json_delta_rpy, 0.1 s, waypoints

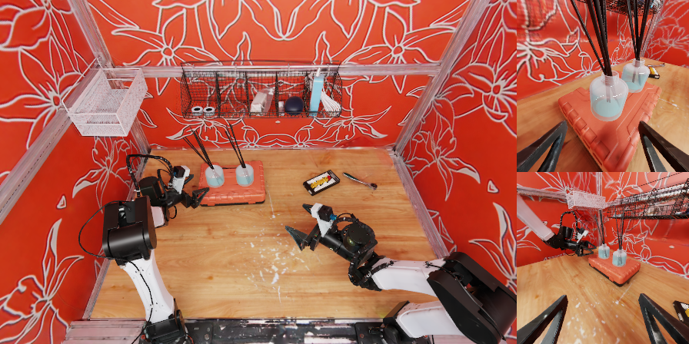R 281 -49 180, 63 78 -2, 78 -63 0, 92. L 475 292 103, 70 -69 -19, -69 -72 5, 92. Camera -130 69 877, 65 0 -76, 0 -100 0

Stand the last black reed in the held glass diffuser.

{"right": {"position": {"x": 0.0, "y": 0.0, "z": 0.1}, "rotation": {"roll": -0.4, "pitch": 0.2, "yaw": 0.0}, "grip": 1.00}, "left": {"position": {"x": -25.9, "y": 14.1, "z": 14.0}, "rotation": {"roll": 1.1, "pitch": -1.5, "yaw": -2.0}, "grip": 1.00}}
